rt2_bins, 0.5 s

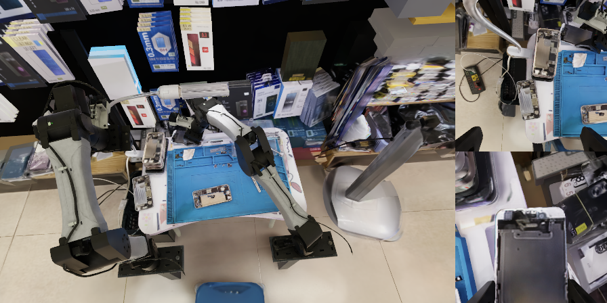R 478 123 12, 10 50 -86, 96 -27 -4, 66. L 277 296 302, 44 -1 -90, 2 -100 3, 92. Camera -151 -7 920, 51 -3 -86, -9 -100 -2

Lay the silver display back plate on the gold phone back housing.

0 127 123 155 127 125 127 102 128 128 128 128 128 128 0
